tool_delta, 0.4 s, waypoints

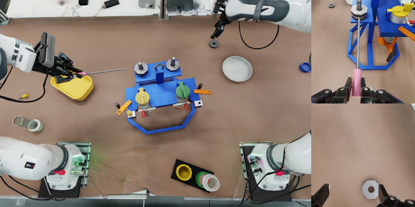R 328 787 720, -25 96 9, 35 0 94, 84. L -338 603 344, 59 80 10, 17 0 -99, 16. Camera 934, -2 94 33, 100 2 0

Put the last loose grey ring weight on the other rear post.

R434545550502499490501 L500500500500500500485
